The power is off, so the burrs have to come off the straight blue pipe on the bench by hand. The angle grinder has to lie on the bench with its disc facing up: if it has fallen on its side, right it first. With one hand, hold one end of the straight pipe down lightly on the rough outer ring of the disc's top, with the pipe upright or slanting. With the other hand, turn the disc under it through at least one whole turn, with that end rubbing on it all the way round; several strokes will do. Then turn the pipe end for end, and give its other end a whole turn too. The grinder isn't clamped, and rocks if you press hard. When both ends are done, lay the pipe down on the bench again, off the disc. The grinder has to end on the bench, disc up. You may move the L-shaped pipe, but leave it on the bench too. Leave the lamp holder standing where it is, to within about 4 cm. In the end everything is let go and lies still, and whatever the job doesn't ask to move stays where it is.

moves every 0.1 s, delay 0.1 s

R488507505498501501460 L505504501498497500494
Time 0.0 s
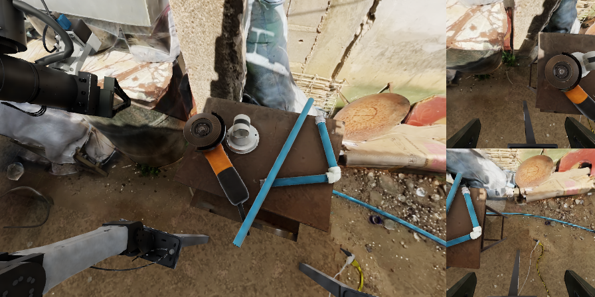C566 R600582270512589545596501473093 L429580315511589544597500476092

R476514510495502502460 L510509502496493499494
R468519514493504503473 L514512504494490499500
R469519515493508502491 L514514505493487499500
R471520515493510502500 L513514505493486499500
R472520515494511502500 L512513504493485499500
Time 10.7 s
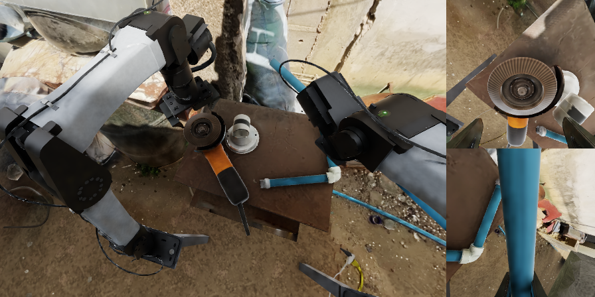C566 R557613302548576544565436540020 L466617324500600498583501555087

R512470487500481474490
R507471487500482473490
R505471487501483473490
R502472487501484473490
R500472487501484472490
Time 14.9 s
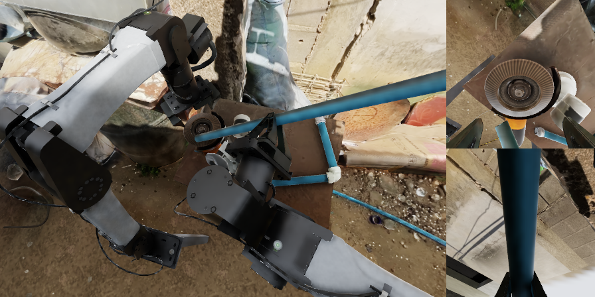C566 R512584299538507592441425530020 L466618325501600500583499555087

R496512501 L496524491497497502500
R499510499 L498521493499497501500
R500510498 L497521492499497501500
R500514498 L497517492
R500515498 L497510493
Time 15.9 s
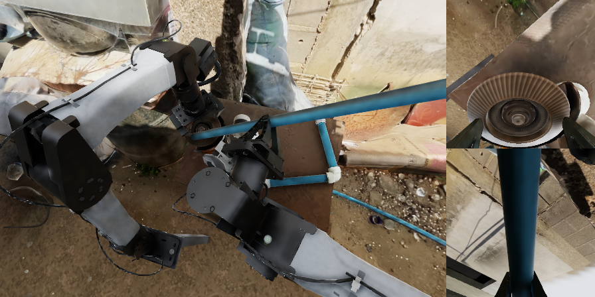C566 R510587300538506592443423529020 L466630324500600498582501558087

R501509498498500497490 L495512491496500502500
R501505499 L495512491496500502500
R501505499 L495512491496500502500
R500504500 L495512491496500502500
R500504500 L495512491496500503500
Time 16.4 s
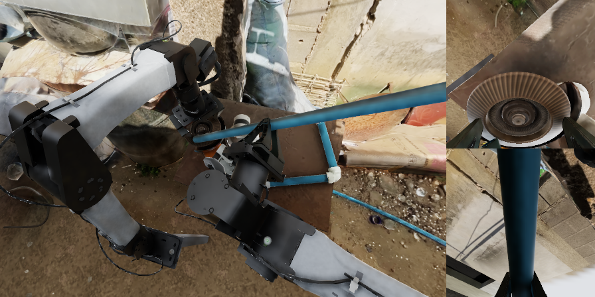C566 R511589299539506592443423529020 L467630324501600498582501558087

R500503500 L495512491496500503500
R500503500 L495512491496500503500
R500503500 L495512491496499503500
R500503500 L495512491496499503500
R500502500 L495512491496500503500
R500502500 L495512491496500503500
L495512491496500503500
L495512491496500503500
L495512491496499503500
L495512491496499503500
L495512491496523503500
L495512491496547502500
L495512491495567502500
L494512492495577502500
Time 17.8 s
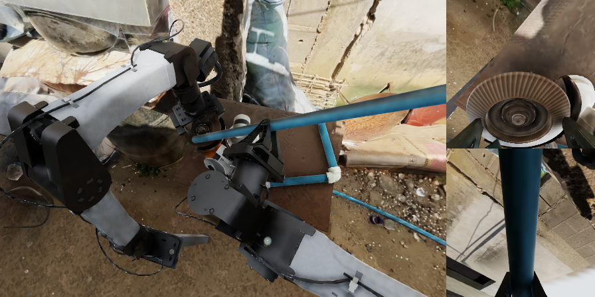C566 R510589299538507592443423529020 L467630324500600498592500539087

R502499500 L494512492496559502500
R502499500 L493512493496539502500
R503499500 L493512494496521503500
R503499500 L493512494496512503500
R503499500 L495493496498507502500
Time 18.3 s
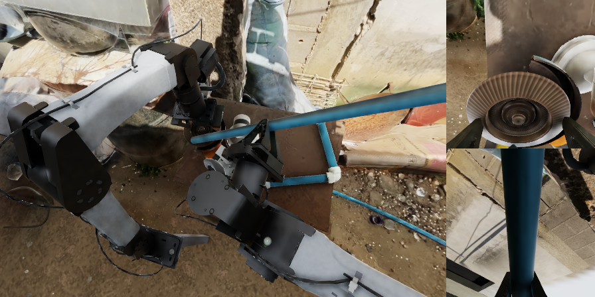C566 R510590299537507593442423529020 L467630323499600498599500484087

R502499500 L496473498501504500500
R502499500 L498474501502479500500
L502478509506455498500
L500486505504435499500
L499489503503424499500
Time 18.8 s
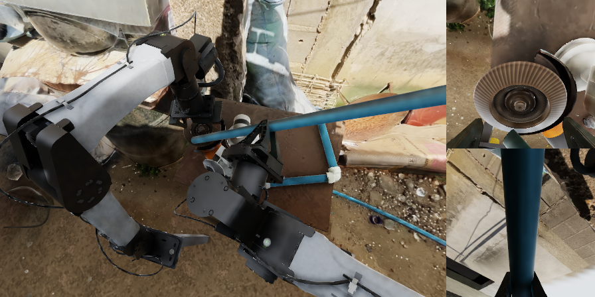C566 R510589299538507592442424529020 L467627322499600496600502502087

L499489504503439499500
L500489504503455499500
L500497504503474499500
L499503504503485499500
L498509502502492499500
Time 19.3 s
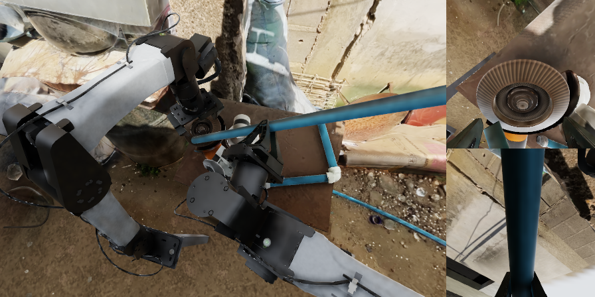C566 R510589299538506592442424529020 L467627322500600497581502558087

L496512498501496500500
L495510496499497501500
L495506496
L495506496498498501500
L495508495497498502500
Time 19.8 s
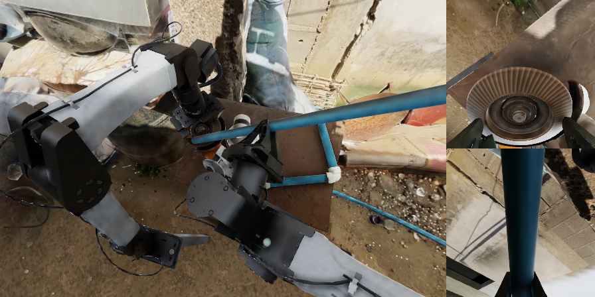C566 R510589299538506592442424529020 L467630323500600498579501561087

L494511494497499502500
L494512494496499502500
L494512493496499502500
L494512494496499502500
L494512494496499503500
L494512494496499503500
L494512494496499502500
L494512494496499502500
L494512493496499502500
L495512493496499503500
L494512493496499503500
L494512494496499503500
L494512494496499503500
L494512494496499503500
L494512494496499503500
R503500499 L494512494496523502500
R505500498 L494512494495546502500
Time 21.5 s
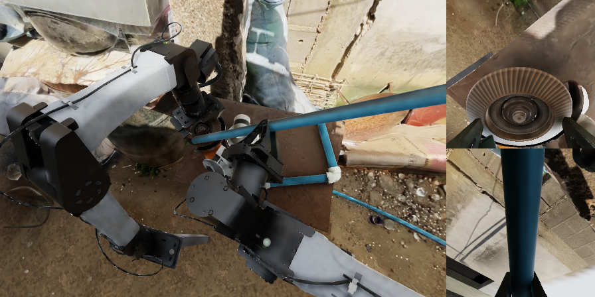C566 R510589299538506592442424529020 L467630323501600498579501561087

R505500499 L494512494495566502500
R506500498 L494512494496577502500
R506501498 L495512495496566502500
R506501498 L495512496496552502500
R506501498 L495512496497532502500
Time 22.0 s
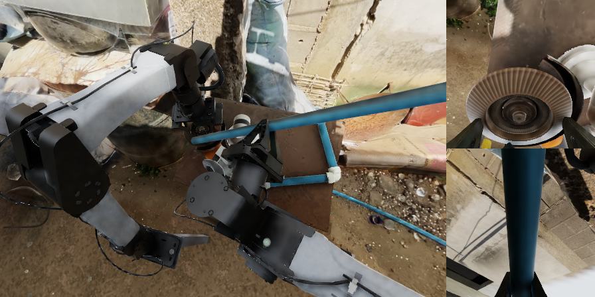C566 R510589299537506593441424529020 L467630322499600497600501496087

R506501498 L495512497497519502500
R506500498 L495497499499510502500
R506499498 L495484500500506501500
R504499499 L496474503502504500500
R502499500 L500474507504503498500
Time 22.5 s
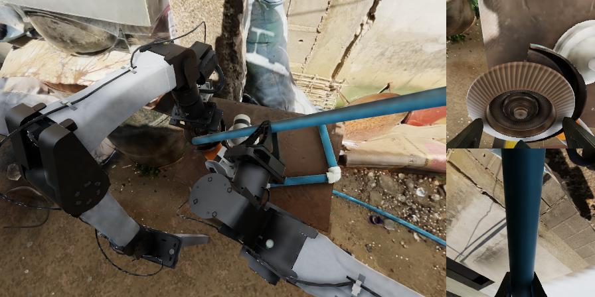C566 R511589298538507592442424529020 L466630320497600495597501476087

L502479511506479498500
L501485507504455499500
L500487507504435499500
L500487507504424499500
L501488507504437499500
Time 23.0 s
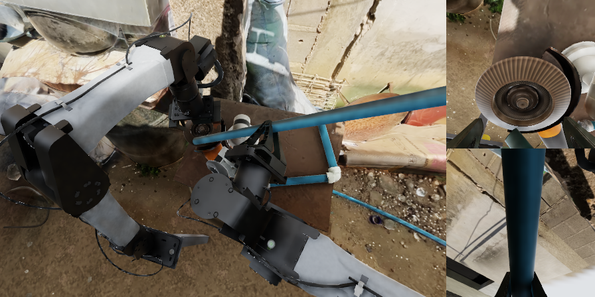C566 R511589298538507592442424529020 L466627321498600495599502513087

L501488507504453499500
L501496507504472499500
L500503507504484499500
L499508505503492499500
L497510501501496500500
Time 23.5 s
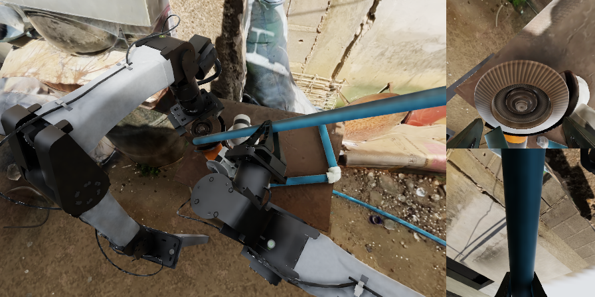C566 R511589298538507592442424529020 L467628322500600497582501557087

L496508499
L496506499500498501500
L496505498499498501500
L495508497498498502500
L495511496497499502500
L494512496497499503500
L494512496497499503500
L494512496497499503500
L494512496497499503500
L494511496497499503500
L494512496497499503500
L494512496497499503500
L494512496497499503500
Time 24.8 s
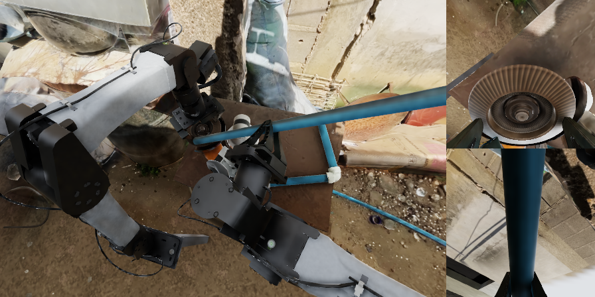C566 R511589298538506592442424529020 L467630322501600498581501558087

L493511496497499503500
L493512496497499503500
L494512496497499503500
L494512496497499503500
L494511496497499503500
L493512496496499503500
R502500500 L493512496496522502500
R504500501 L494511496496546502500
R504500500 L494511496496566502500
R504501499 L495512496496577502500
R504500499 L495512497496564502500
R504500499 L495511497497548502500
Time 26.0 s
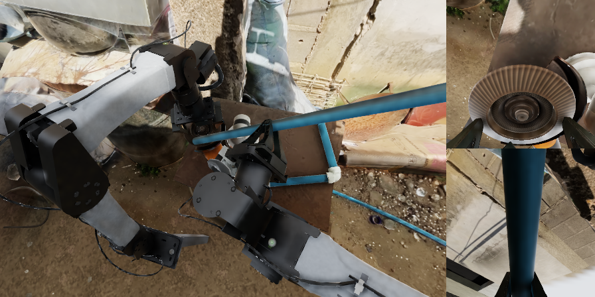C566 R511589299537507593442424529020 L466630322499600497600501506087

R504500498 L495512498497529502500
R504499498 L496511498497517502500
R504499498 L496497501499509501500
R504499498 L496484503501506500500
R503499499 L498475506502504499500
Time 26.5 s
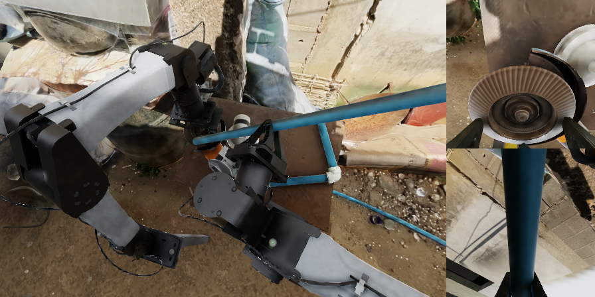C566 R512590299537507593442424529020 L466630321498600496597501476087

R502499499 L500474509504503498500
L502480512506478498500
L500487508504454499500
L499488507503434499500
L499488507503424499500
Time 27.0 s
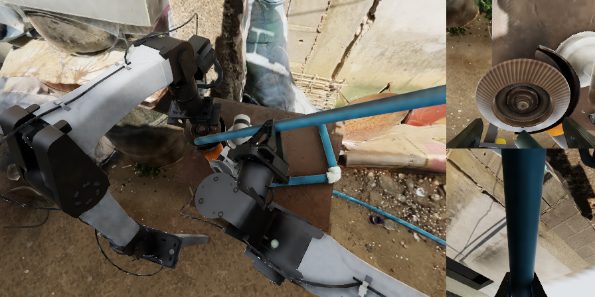C566 R512589298538506592442424529020 L466627321498600496600502496087

L500489507504433499500
L500490507503445499500
L500497507503464499500
L500504507503479499500
L499509506502489499500
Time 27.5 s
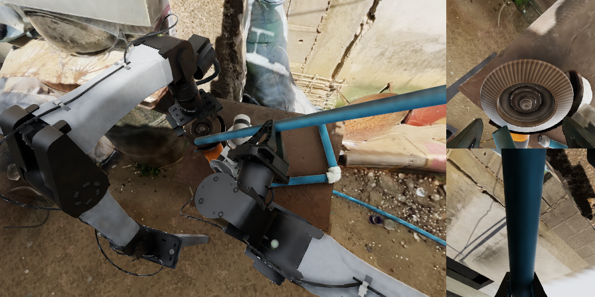C566 R512589298538506592442424529020 L466626322500600497581502559087

L497512502501494500500
L496511499499496501500
L495508499498497501500
L495507499
L496508499498499501500
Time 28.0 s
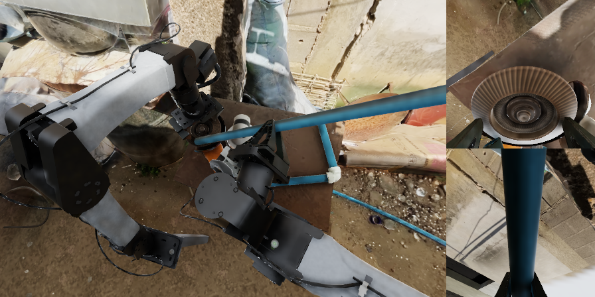C566 R512589298538506592442424529020 L466630322500600497577502564087

L495511498497499502500
L495512498497499502500
L495512498497499502500
L494512498497499502500
L494512497497499502500
L494512497497499502500
L494512497497499503500
L494512497497499503500
L494512497497499503500
L494512497497499503500
L494512497497499503500
L494512497497499503500
L494512497497499503500
L494512497497499502500
L494512497497499503500
L494512497497522502500
L494512497497546502500
L494512497496566502500
L495512497496577502500
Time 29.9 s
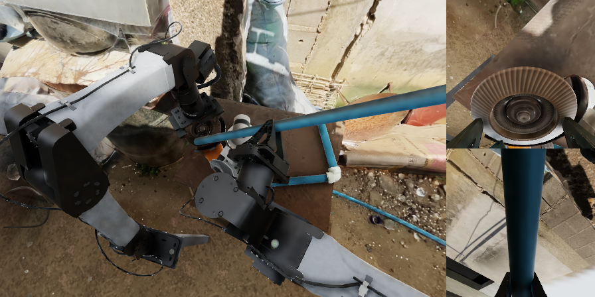C566 R512589298537507592442424529020 L466630322500600497589501546087

L495512498496570502500
L495512498497561502500
L495512498497541502500
L496512498497525502500
L496497501499513501500
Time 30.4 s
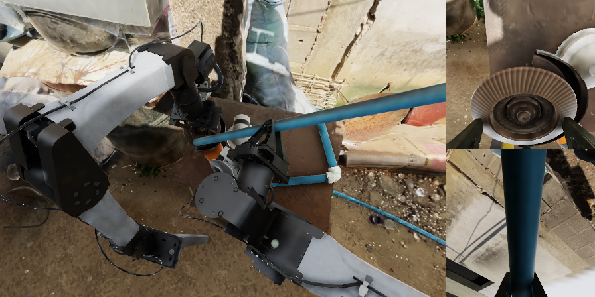C566 R512589299537507593442424529020 L466630322498600497597501477087

L497484503500508500500
L499475506502505500500
L501474509504503498500
L502480511506479498500
L500487507504455499500
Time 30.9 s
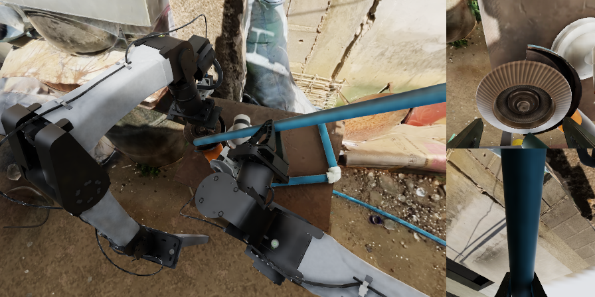C566 R512589299537507593442424529020 L466627322498600496596501471087

L499488507504434499500
L500488507504424499500
L500488507504425499500
L500488507504429499500
L500496507504450499500
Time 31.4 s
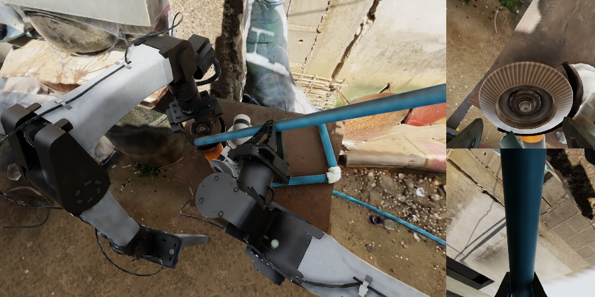C566 R512589298538507592442424529020 L465627322499600496591503542087

L500502507503469498500
L499507505503484499500
L497510501501492500500
L496509499499495501500
L496506499499497501500
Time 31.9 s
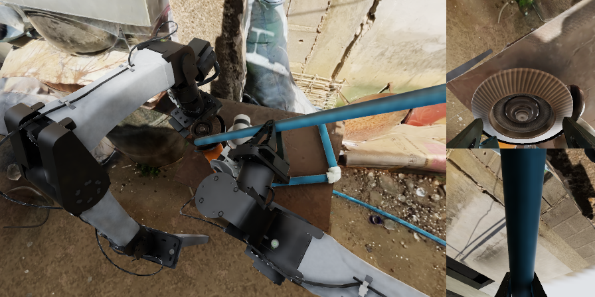C566 R513589298538506592442424529020 L466630323500600498572502569087

L496507499
L496509499498498501500
L495511498497499502500
L495512497497499502500
L495512497497499502500
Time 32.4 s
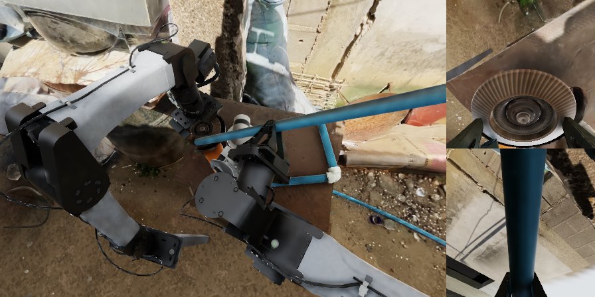C566 R513589298538506592442424529020 L466630323500600498571501570087

L495512497497499502500
L495512497497499502500
L495512497497499502500
L495512497497499502500
L495512497497499502500
L495512497496499502500
L494512497497499502500
L495512497497499502500
L495512497496499502500
L494512497496499502500
L495512497497499502500
L495512497497499502500
R500500503 L495512497496522502500
R501500505 L495512497496546502500
R501501505 L495512497496566502500
R502501504 L495512497496577502500
R504501503 L495512497496573502500
R505501502 L495512497496567502500
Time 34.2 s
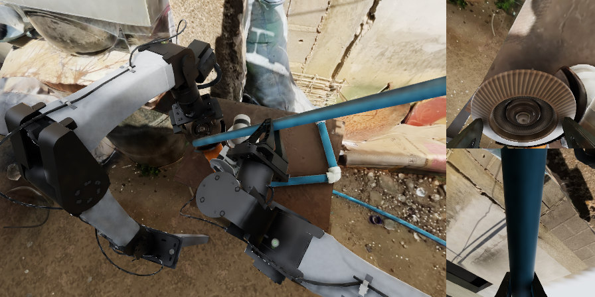C566 R511589299536507593441424528020 L466630323499600497598501521087

R505501502 L495512497496546502500
R506501501501503501490 L495512498496529502500
R505500501501503501490 L496497500498516501500
R505500501 L497484501500509501500
R505500500 L498474505502505500500
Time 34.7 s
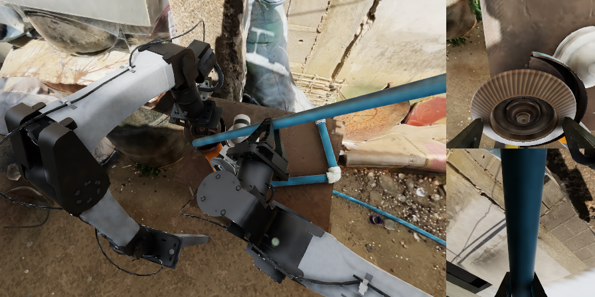C566 R511589300535507593441424528020 L466630322498600496597501475087

R504500500 L501474509504503498500
R504500500 L502480511506478498500
R502501500 L500487507504454499500
L499488506504434499500
L499488506504424499500
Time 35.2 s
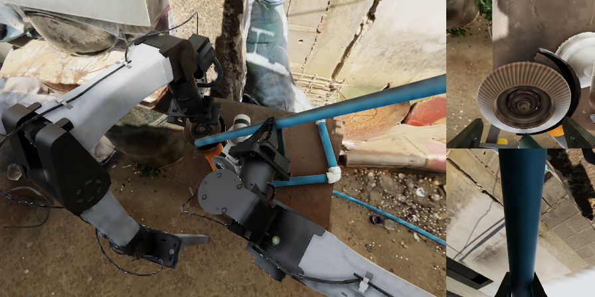C566 R513589300538506592442424529020 L466627322498600496600502494087

L500488506504426499500
L500488506504431499500
L500496506504452499500
L500502507504471499500
L499507505503485499500
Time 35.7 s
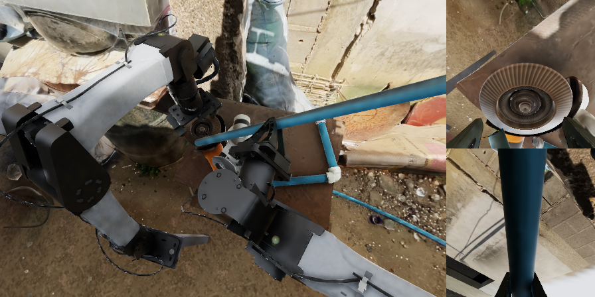C566 R513589299538506592442424529020 L466627323500600497576502565087

L497510501501492500500
L496508499500496501500
L496506499499497501500
L496506499
L495509498498498501500
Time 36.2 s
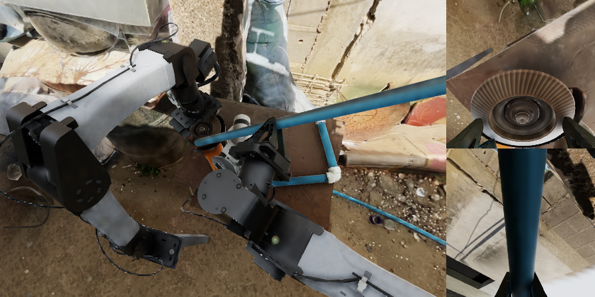C566 R513589300539506592442424529020 L466630323500600497570502571087

L495511497497498502500
L495512497497499502500
L494512497497499502500
L494512497497499502500
L494512497497499502500
L494512497497499502500
L494512497497499502500
L494512497496499502500
L494512497496499502500
L495512497496499502500
L494512497497499502500
L494512497497499503500
L494512497496499503500
L494512497496499503500
L494512497497499502500
R499496500 L494512497497499502500
R500493500 L494512497496499503500
R501492503 L494512497496499503500
R502492506 L494512497496499503500
R502494506 L494512497496499503500
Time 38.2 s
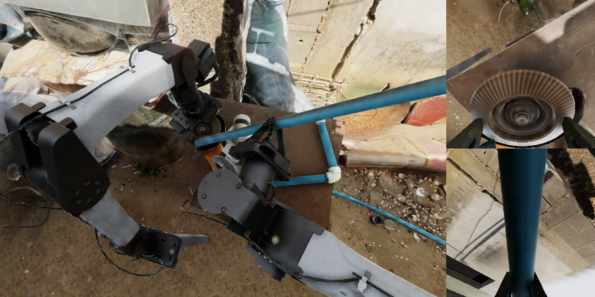C566 R513589300538506592442424529020 L466630323501600498570501571087

R502497505 L494512497496499503500
R501499503 L494512497496499503500
R501500502 L494512497497499503500
R501500502 L494512497496499503500
R501501502 L494512497496499503500
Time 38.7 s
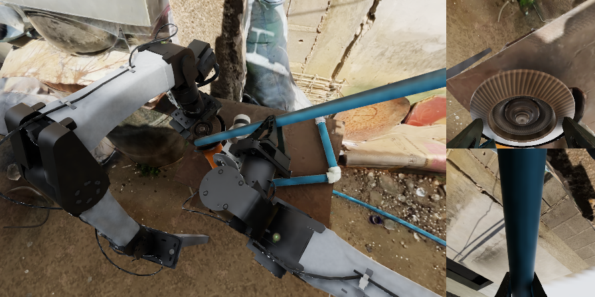C566 R513589301537507592441424529020 L466630323501600498570501571087

R501501502 L494512497496522502500
R501501502 L494512497496546502500
R502500501 L494512497496566502500
R504499500 L495512497496576502500
R506496499 L495512497496573502500
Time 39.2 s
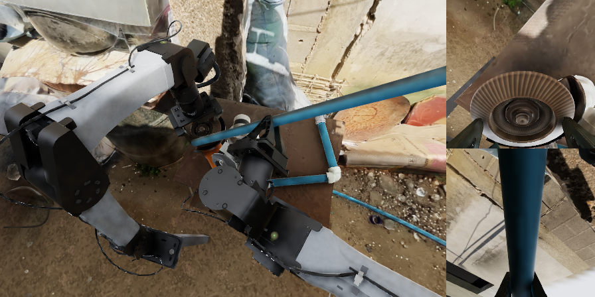C566 R512590301536507593442423528020 L466630323501600498592500540087

R506496499 L495512497496567502500
R506496499 L495512497496547503500
R506496498 L494512497496529503500
R505496498 L495497499498515502500
R505496499 L496484501500509501500
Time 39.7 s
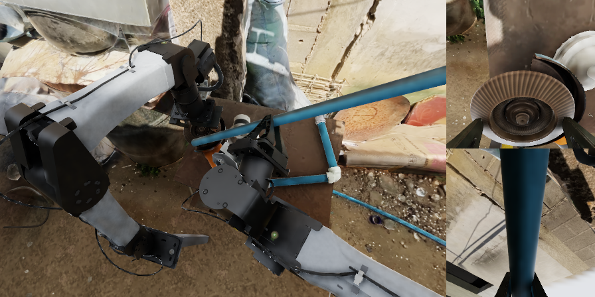C566 R512590302536507593442424528020 L466630323499600498598500479087

R505496499 L498475505502505500500
R503497499 L500474509504503499500
R502498499 L501480511506478498500
R502498500 L500487508504454499500
L499489507504434499500
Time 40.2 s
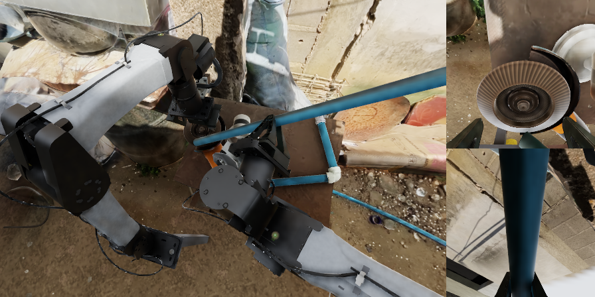C566 R513589301538506592441424529020 L466627322498600496598501482087

L499489507504424499500
L499489507504427499500
L499489507504433499500
L499496507504454499500
L499503507504472499500
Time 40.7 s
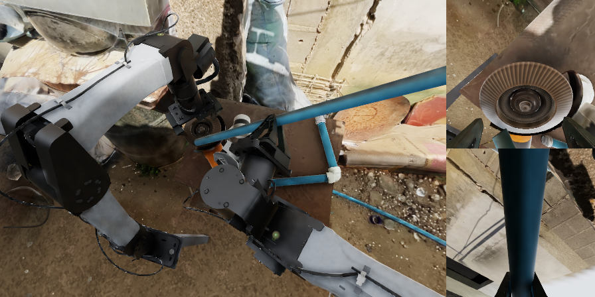C566 R513589301538506592441425529020 L466627322500600496581503558087

L498508505503485499500
L496510501501492500500
L495507500500495501500
L495505500499497501500
L495506499499498502500
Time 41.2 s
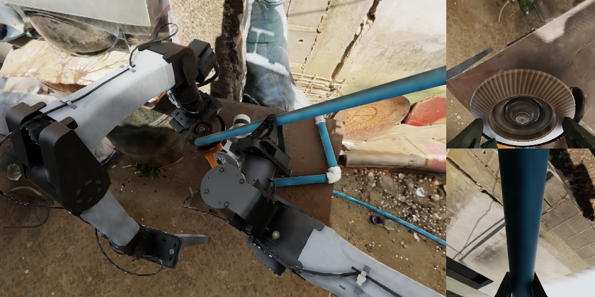C566 R513589301538506592441425530020 L466630323501600497571502571087

L495508499498498502500
L494511498497498502500
L494512497497498503500
L494512497497498503500
L494512497497498503500
L494512497497499503500
L494512497497499503500
L494512497497499503500
L494512497497499503500
L494512497497499503500
L494512497497499503500
L494512497497499503500
L494512497497499503500
L494512497497499503500
L494512497497499503500
L494512497497499503500
R495500503 L494512497497522502500
R492500507 L494512497497546502500
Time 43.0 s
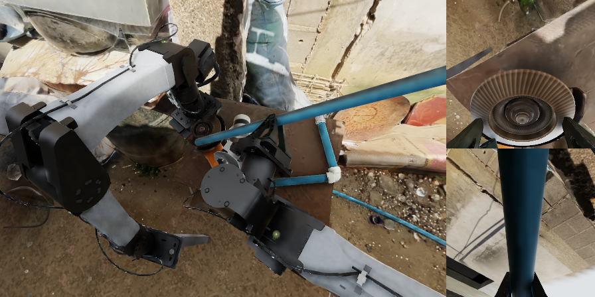C566 R514589301538506592442424530020 L466630323501600497571501571087

R492500507 L493512497496566502500
R493499506 L494512497496576502500
R495499505 L494512497496569502500
R496499504 L494512497497559502500
R496498504 L494512498497539502500
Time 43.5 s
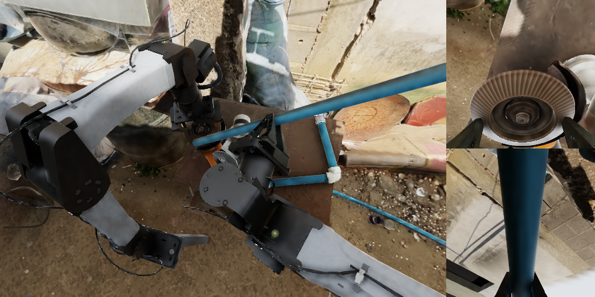C566 R513590302537507593442424529020 L466630323500600497600501507087

R496498504 L494512498497523502500
R498499503 L495497500499512502500
R500499502 L495484501500507501500
L497475504502504500500
L500474509504502499500
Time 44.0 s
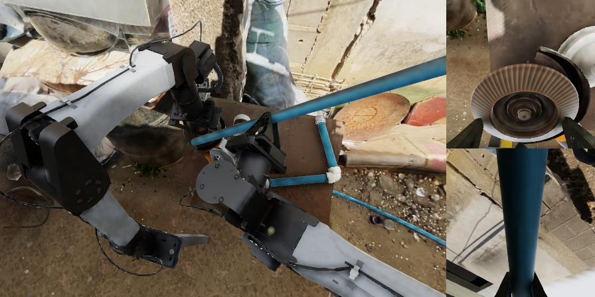C566 R511589303537507593441424529020 L465630321498600495598501482087

L501479512506478498500
R502501500 L499486509505454499500
R502501500 L499489507504434499500
R502501500 L499489507504424499500
R502501500 L499489507504439499500
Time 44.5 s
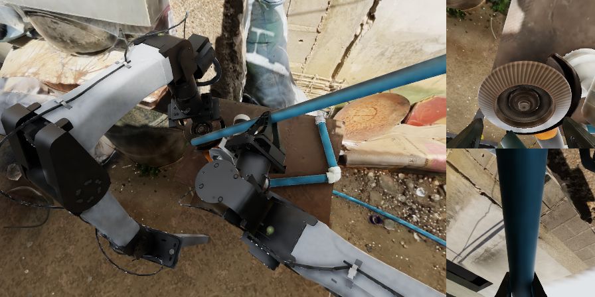C566 R511589303537507593441424529020 L466627322499600495598502520087

L499489507504457499500
L499497507504475499500
L499503507504486499500
L497508505503493499500
L495509501501496500500
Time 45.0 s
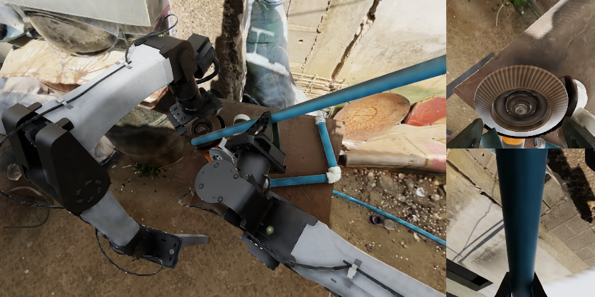C566 R511589303537507593442424529020 L466628323501600497580501559087

L495507500500497501500
L495504500
L495506500499498501500
L494508499498498502500
L494511498497498502500
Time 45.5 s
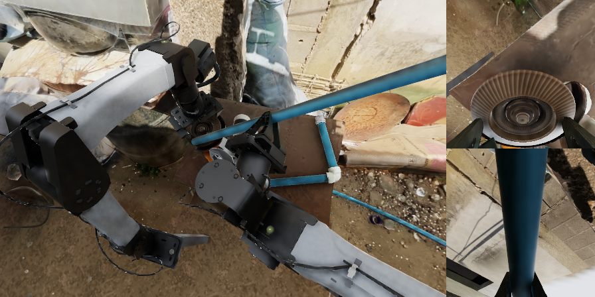C566 R512589303538507592442424529020 L466630323501600497579501561087

L494512497497498503500
L494512497497498503500
L493512497497498503500
L494512497497499503500
L493512497497499503500
L493512497497499503500
L493512497497499503500
L493512497497499503500
L493512497497499503500
L493512497497499503500
L493512497497499503500
L493512497497499503500
L493512497497499503500
L493512497497499503500
R499501502 L493512497497522502500
R498502504 L493512497497546502500
R499502504 L493512497496566502500
R499501503 L494512497496577502500
R499499502 L494512498497561502500
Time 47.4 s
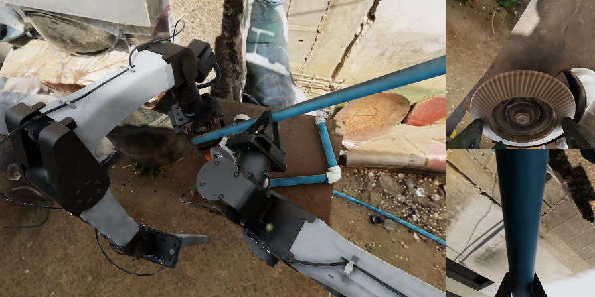C566 R512590304538507592442424529020 L466630323500600497596501526087

R498499501 L494512498497543502500
R498498500 L494512498497525503500
R498499500 L494512498497514503500
R498498500 L495497500499508502500
R498498500 L496484501500505501500
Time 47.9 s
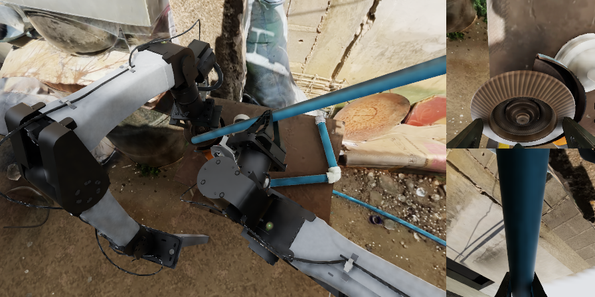C566 R512590304538507592442424529020 L466630323499600497599500483087

R498498500 L497475504502503500500
R498498500 L499474508504502499500
R498498500 L501480509505478499500
R498498500 L500485508505454499500
R498498500 L499487507504436499500
